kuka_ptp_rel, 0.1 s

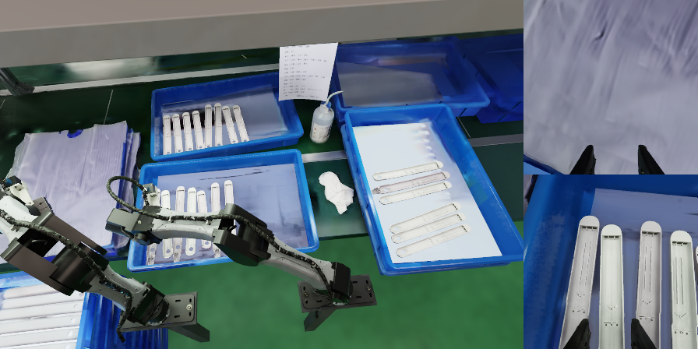R joints 72 147 128 -50 37 58, 276 254 71, 66 8 -75, 11 -99 -1, 35. L joints 55 95 75 -44 14 25, 258 555 165, 43 21 -88, 46 -89 1, 36. Camera -170 -40 939, 54 -4 -84, -10 -100 -2

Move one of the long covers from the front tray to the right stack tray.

R: PTP_REL {A1 0.03, A2 -0.14, A3 -0.22, A4 0.02, A5 0.03, A6 0.10}
L: GRIP(34.8)
